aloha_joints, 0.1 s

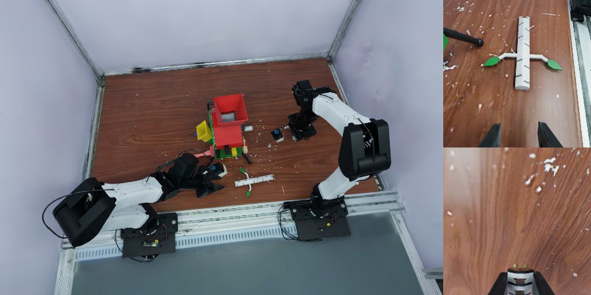R joints 7 90 63 -62 -1 -98, 264 -271 80, 1 1 -100, 97 25 1, 20. L joints -52 67 14 11 24 18, 117 44 49, 10 -79 -61, -99 -15 2, 31. Camera -199 45 936, 46 -2 -89, -9 -100 -2
[-0.907, 1.165, 0.245, 0.184, 0.418, 0.319, 0.36, 0.122, 1.564, 1.098, -1.088, -0.010, -1.705, 0.23]

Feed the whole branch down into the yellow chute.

[-0.861, 1.122, 0.195, 0.207, 0.486, 0.383, 0.36, 0.231, 1.444, 1.080, -1.194, -0.010, -1.552, 0.17]
